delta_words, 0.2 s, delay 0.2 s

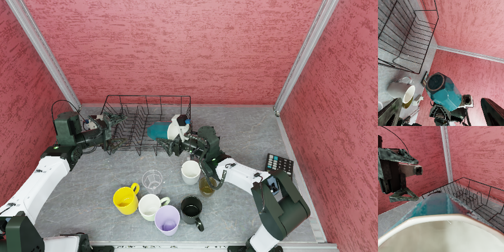R -86 628 472, -88 5 47, 47 16 87, 79. L -235 609 478, 76 29 58, 15 -95 28, 99. Camera 879, 1 78 63, 100 -1 0

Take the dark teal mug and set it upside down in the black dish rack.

R right 8 up 37 tipaway 11 tipleft 11 close 41 L right 22 up 11 away 1 tipnear 3 cw 4 tipright 7
